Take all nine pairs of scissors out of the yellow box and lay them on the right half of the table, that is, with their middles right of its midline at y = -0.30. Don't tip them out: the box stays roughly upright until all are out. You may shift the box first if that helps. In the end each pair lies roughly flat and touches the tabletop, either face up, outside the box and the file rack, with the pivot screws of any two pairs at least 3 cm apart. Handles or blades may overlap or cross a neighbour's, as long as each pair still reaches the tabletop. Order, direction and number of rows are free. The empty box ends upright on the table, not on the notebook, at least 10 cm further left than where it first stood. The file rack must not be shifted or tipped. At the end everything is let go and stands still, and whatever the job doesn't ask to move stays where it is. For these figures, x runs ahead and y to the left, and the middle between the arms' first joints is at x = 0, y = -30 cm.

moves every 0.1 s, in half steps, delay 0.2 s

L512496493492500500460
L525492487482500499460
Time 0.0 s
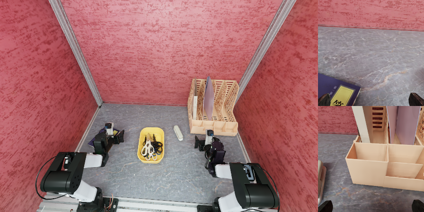C546 R570693367495529595600499506092 L428693376514531594599492488093

L541482476470500497465
L555470474464500498484
L557478469454498498492
L554502460444496498500
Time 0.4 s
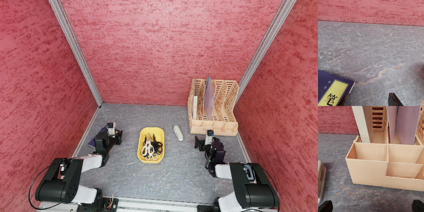C546 R570693367495529595600499506092 L436687373517541590598489486038

L550520450438494501500
L548526444436494501500
L551522440438494501500
L555516439442494501500
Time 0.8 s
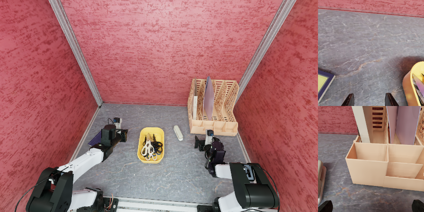C546 R570693367495529595600499506092 L445686369519559579598485488038

L559526437442494503500
L559536435440494505500
L549536438444492504500
L544530444450492504500
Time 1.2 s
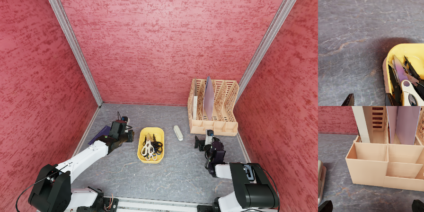C546 R570693367495529595600499506092 L459687362521578559598481491038

L528522455462492504500
L520516463470494503500
L509510474480494503500
L505504482488496501500
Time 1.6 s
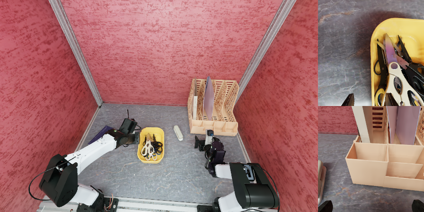C546 R570693367495529595600499506092 L464690357519587546598481496038

L501500488492498500500
L502498492
L504496494
L504496496
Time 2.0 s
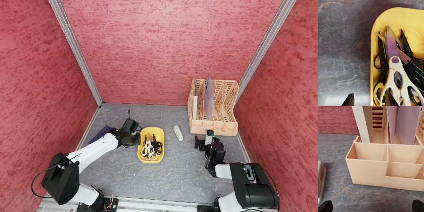C546 R570693367495529595600499506092 L465691355518589542598481498038

L504496498
hold
hold
hold
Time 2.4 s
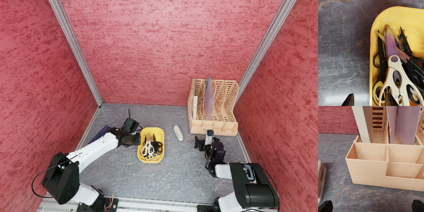C546 R570693367495529595600499506092 L465690355518589541598481499038

hold
hold
hold
L502508508500504500500
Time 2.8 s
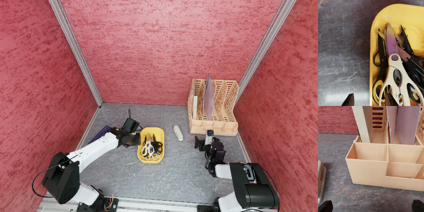C546 R570693367495529595600499506092 L465691355517590541598481499038

L503518516
L507534526502506500500
L507538532504506500500
L507530530506506498500
L503528524506504500500
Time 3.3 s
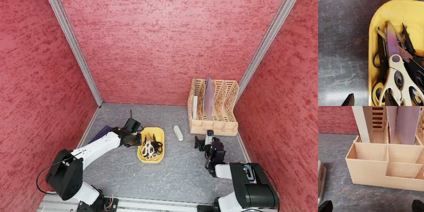C546 R570693367495529595600499506092 L467695357518591538598482497038

L499528520
L497530516
L495532512
L492526508
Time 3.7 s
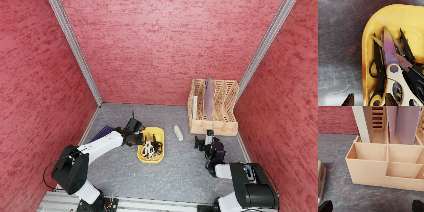C546 R570693367495529595600499506092 L469698360519590540598481495038

L492526508
L492526508
L492530508
L490526506
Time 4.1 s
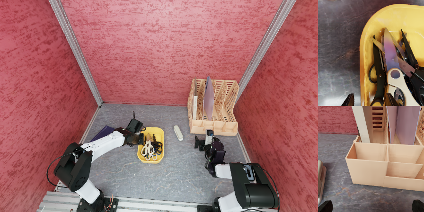C546 R570693367495529595600499506092 L469701361519589540598481495038

L488520503
L488514503
L488514501
L486514501
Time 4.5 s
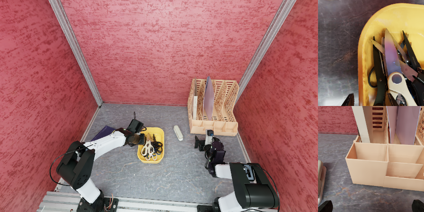C546 R570693367495529595600499506092 L470702361520589540598481495038

L486514499
L488512499
L494506500
hold
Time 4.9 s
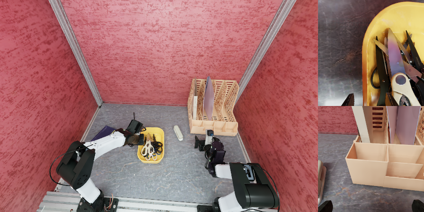C546 R570693367495529595600499506092 L468703361519590540598482495038

hold
hold
hold
hold
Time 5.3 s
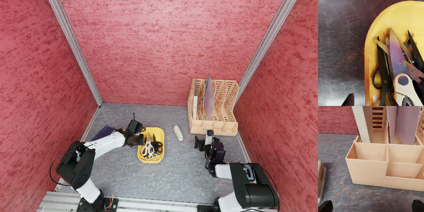C546 R570693367495529595600499506092 L468703362519589541598482495038

L500502498498500500462
L500502498498500500462
L500502498498500500485
hold
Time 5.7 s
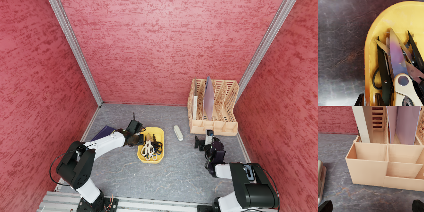C546 R570693367495529595600499506092 L468703362519589541598481495005

hold
hold
L500490498498500496496
L502478500498500494496
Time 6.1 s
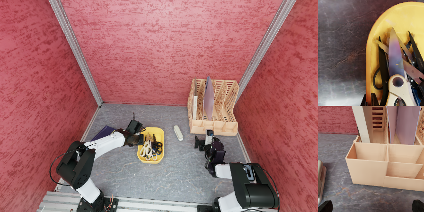C546 R570693367495529595600499506092 L468703362519589541598481495005

L502460502499500488496
L502442502499500482496
L504428492501500480496
L507416484503498480496
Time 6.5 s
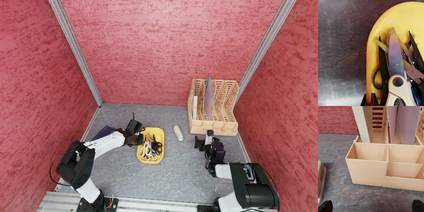C546 R570693367495529595600499506092 L467703361520590538598480495005

L513410467507498480496
L518408459511498479496
R498496494496492496500 L524418455515506477496
R495492486492486490500 L528428455517514475496
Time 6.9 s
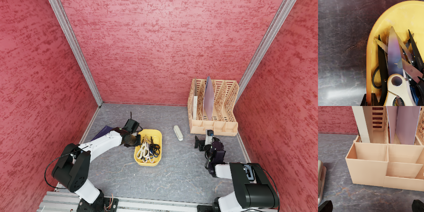C546 R570693367495530595600499506092 L463700353518593533598482497005

R491482476485474485500 L533438469517528475496
R485470471483466479500 L537440484517542475496
R479472467479458477500 L542440496517552475496
R472484463473454475500 L542440498517556473496
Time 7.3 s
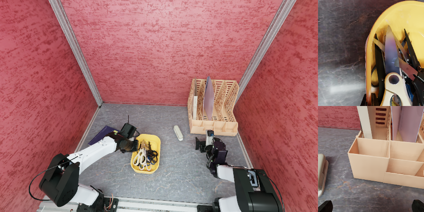C546 R571691364490534593599494513092 L462699345522593529597481488005

R468500455467452473500 L538440498517558473496
R464506452465452474500 L538440496517560473496
R462506448467452473464 L538440494515562471496
R462504446469452475464 L536440494515562471496
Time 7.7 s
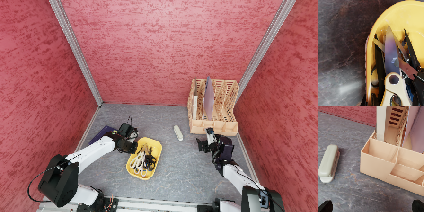C546 R569686360477546586593484533092 L462699343530593520591479465005

R457500440469452475480 L534442496513564471496
R451496436469452475500 L534442498513564471496
R445494432471452475500 L534444498511564471496
R437496431471452475500 L534446492509564472496
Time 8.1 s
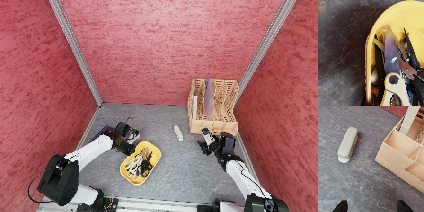C546 R565686354468561573582479553056 L460699340536593511578477442005

R435502429471452477500 L531450487505562472496
R437502431471454475500 L527454483503562474496
R441504433471458473500 L525456479501562474496
R443508434471460471500 L523460473499560474496
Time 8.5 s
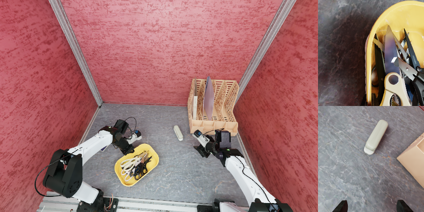C546 R554684346460573556564478574056 L459699340539592501557476422005

R447510434469460471500 L520462465497560474496
R451510434469462471500 L520464461495558474496
R453508436471462471500 L518464455491558476496
R455506434471462471500 L516466451489556478496
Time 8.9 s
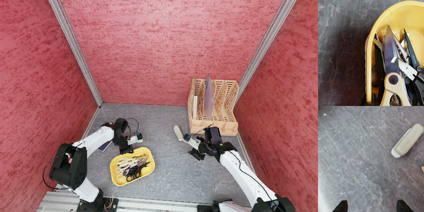C546 R542684338460585535541482590056 L458700339539591488527476407005

R465506441475468473500 L514468449489550478496
R474504449477474477500 L512472445487546481496
R482502455479478479500 L514480451489530482496
R480500459481478481500 L514490461491518484496
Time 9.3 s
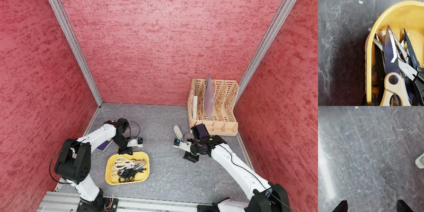C546 R535685332465592519523488597056 L457701336536591478502475403005

R476498457481476481500 L517496471497508486496
R474498453481474481500 L517504473501504486496
R480498459481478483500 L515506481507504488496
R490498464483484485500 L513506487514502489496
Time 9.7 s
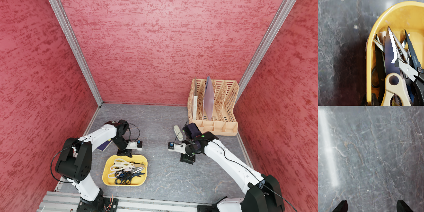C546 R530685328470595510512493599056 L457703333537590475498474403005

R501498474487490489500 L513506487508502492496
R505498478492494492500 L511506487504502494496
R507496482494496494500 L509506488
R505496484494496494500 L509504488
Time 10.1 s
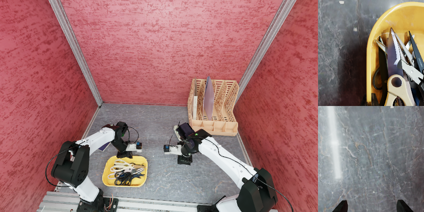C546 R528685326474596504507497600056 L457703333540590481497480402005

R505496484494496494500 L509504488
R505496486496496496500 L509504488
R503496488496496496500 L509504488
R504498492 L509504488
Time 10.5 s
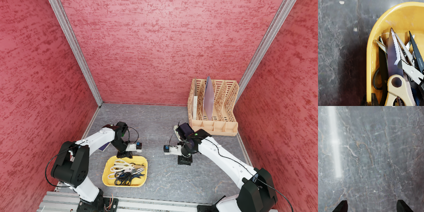C546 R528685325475597504506498600056 L457703333540590481497480402005

R502498496 L509504488
L509504488
L509504488
L509504488
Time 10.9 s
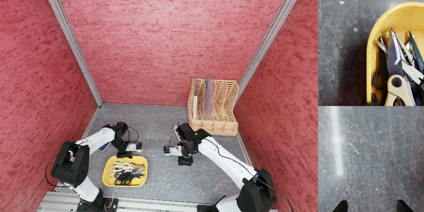C546 R529684324476597502504499600056 L457703333540590481497480402005

L509504488
L509504488
L509504488498502496526
L509504488498502496526
L509502488498502496518
L510496494
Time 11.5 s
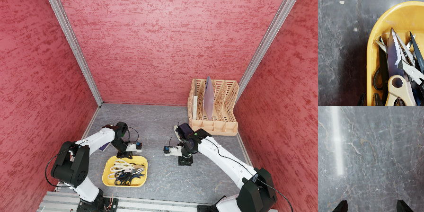C546 R529685324476597502504499600056 L458705332540590481497480402029

L500478500
L492464502
L472434507
L458406512
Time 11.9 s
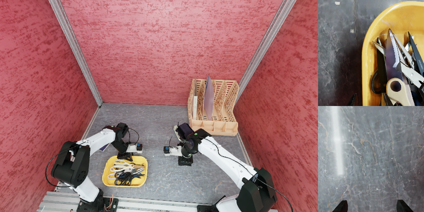C546 R529685324476597502504499600056 L458704332540589480495480402029

L433392515
L416392506498498500500
R474502497500500502500 L394422499498490508500
R446504494500498504500 L382448495499480516500
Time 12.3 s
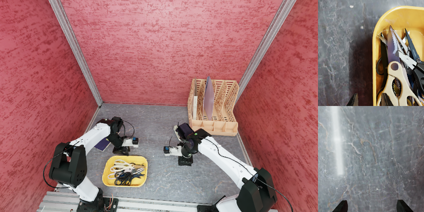C546 R528685324476597502504499600056 L448690339542589485499483401029

R408506492500498506500 L372472498501474524500
R380506493500500508500 L366482508503472526500
R366506498503504512500 L363486516507472528500
R364506498503506512500 L361488520507470528500
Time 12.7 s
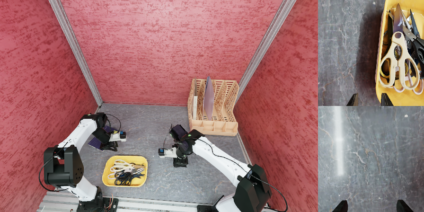C546 R517686321476597499498501600056 L432687340538592490514484402029

R364506498503508512500 L359490522507470530500
R362504500503508512500 L359494528507470530500
R362506498503508514500 L369498528505472526500
R364506498501506512500 L383500527505476524500
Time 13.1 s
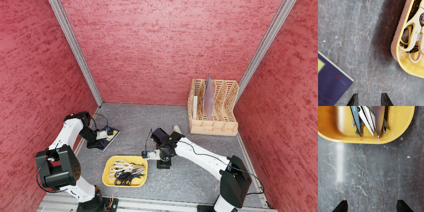C546 R492688319471596499495500600056 L408686345527596502535492407029

R362508494501506512500 L411498520503482520500
R358508494501506512500 L431496515503486516500
R376508492500506510500 L454496510503492512500
R392508493500506508500 L470494505500494510500
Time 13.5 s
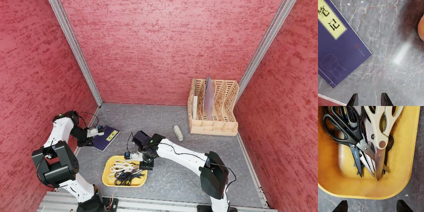C546 R470690318467594499493499600056 L396687347520598506544497410029

R426506495498506506500 L480494503500496508500
R450504498498506504500 L482494501500498506500
R478506499498506500500 L484494501500498506500
R490504498498506500500 L484494501498498506500
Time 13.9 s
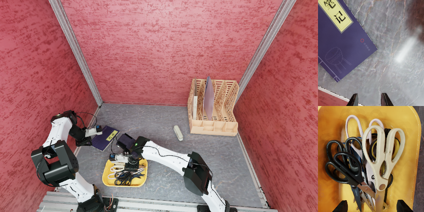C546 R457691317463593499493498600056 L395687348519598507545498411029

R496504498 L486494501
R496504496 L490496500
R496504498 L496500496
R496504498 L500502494
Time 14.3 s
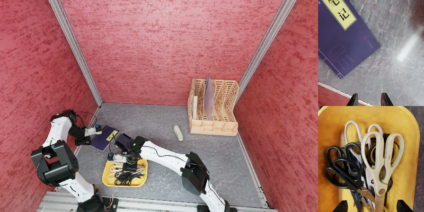C546 R457691317463593499494498600056 L393686349516598508545500411029

R496504498 L502500496
R496504500 L502500496
R496504500
hold
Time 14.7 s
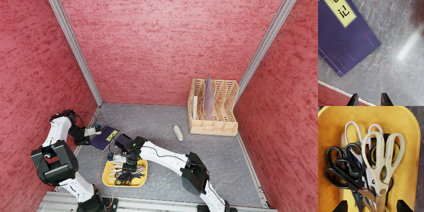C546 R456691317463593499495499600056 L393686348515599507545499411029

hold
hold
R498496502
R498498502
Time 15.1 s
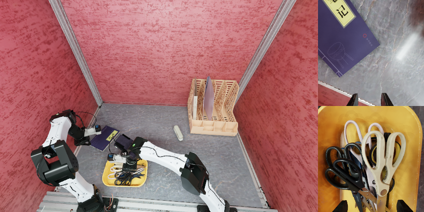C546 R456692317464593499496499600056 L393686348516599506545498411029

hold
hold
hold
hold
hold
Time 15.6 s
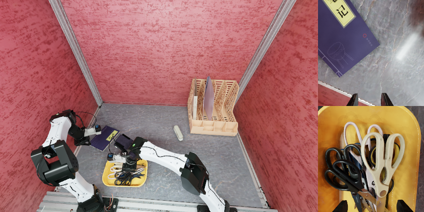C546 R456691317463593500496499600056 L393686348516599506545498411029

R484504495500502502464
R468510491502504504464
R453514488502506506481
R445518486502506506500
R445518488502508506500
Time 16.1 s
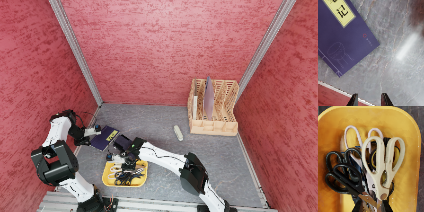C546 R453692316462592500496498600021 L393686348516599506545498411029

R446516492502510508500
R458516496502508506500
R470518497502508504500
R478514501502506502500
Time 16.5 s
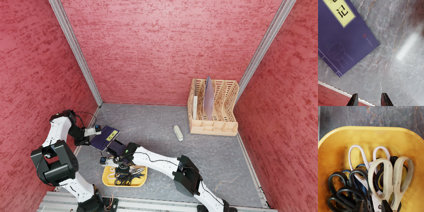C546 R444696313459591502498497600021 L393686348516599506545498411029

R484510503
R488506505
R492502504
R492500502
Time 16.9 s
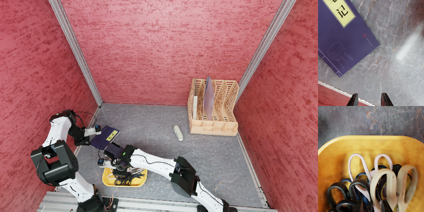C546 R443698313459591503500496600021 L393686348516599506545498411029

R494502502
R494502502
R496504500
hold
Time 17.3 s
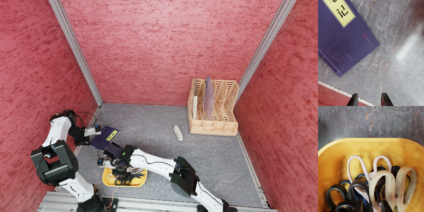C546 R442697313459591504500496600021 L393686348516599506545498411029

hold
hold
hold
hold
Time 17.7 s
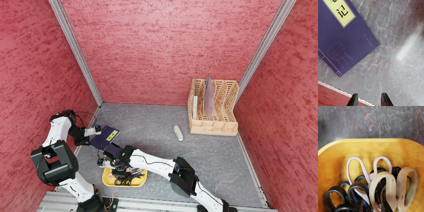C546 R442698313459591504501496600021 L393686348516599506545498411029

R500502500
R500504500
R498510500
R498514500
R496520500
R498526498
R496526498
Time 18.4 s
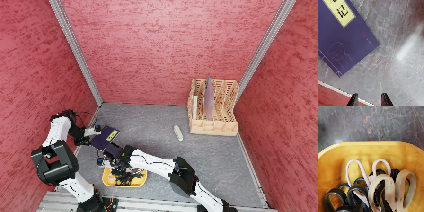C546 R441698313458591504501496600021 L393686348516599506545498411029

R496522498
R498520498
R498518498
R500512498
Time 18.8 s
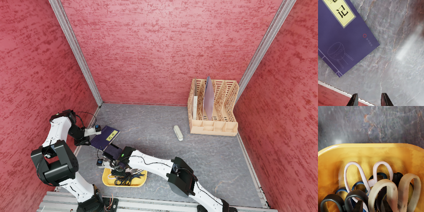C546 R440701313458591504501496600021 L393686348516599506545498411029

R500510498
R502508498
R502508500
R504508500
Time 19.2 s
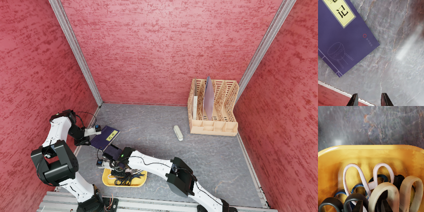C546 R439702313458591504501496600021 L393686348516599506545498411029

R504508500
R502506500
R502506500
R504506500
R504506500
R504506500
R504506500
R504506500
R504504500
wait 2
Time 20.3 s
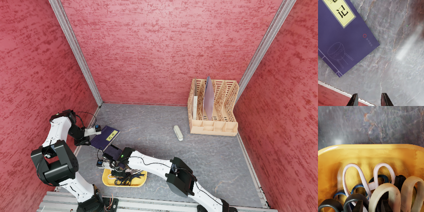C546 R440703313458591504501496600021 L393686348516599506545498411029

hold
R502500500498498500479
R500500500498498500479
R500500498498500500492
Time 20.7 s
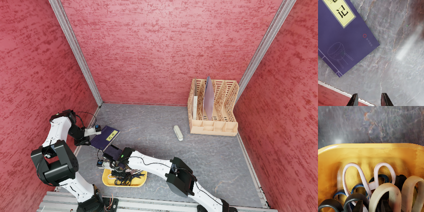C546 R440703313459591504501496600008 L393686348516599506545498411029

R500500498500500500493
R500500498500498500493
R502502500
R496482500500500502493
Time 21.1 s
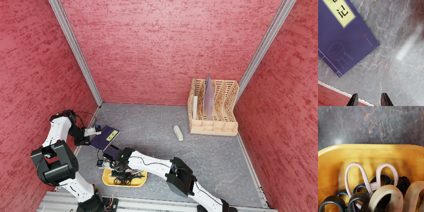C546 R440703313458591504501496600007 L393686348516599506545498411029

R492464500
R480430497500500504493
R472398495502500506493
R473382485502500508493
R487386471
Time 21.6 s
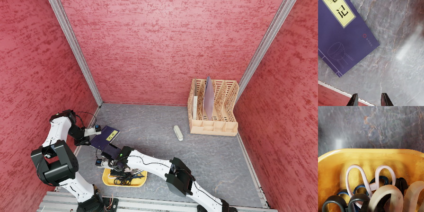C546 R435694314456589505501495600006 L393686348516599506545498411029

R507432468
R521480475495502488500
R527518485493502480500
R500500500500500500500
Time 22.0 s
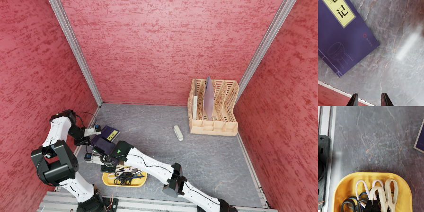C546 R432681311450586506500493600000 L393686348516599506545498411029

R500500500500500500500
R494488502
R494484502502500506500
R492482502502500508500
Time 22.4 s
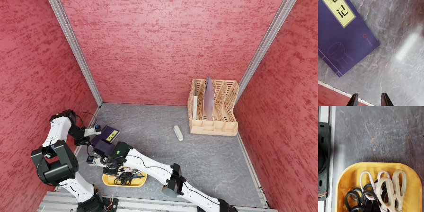C546 R435685310456590504500496600000 L393686348516599506545498411029

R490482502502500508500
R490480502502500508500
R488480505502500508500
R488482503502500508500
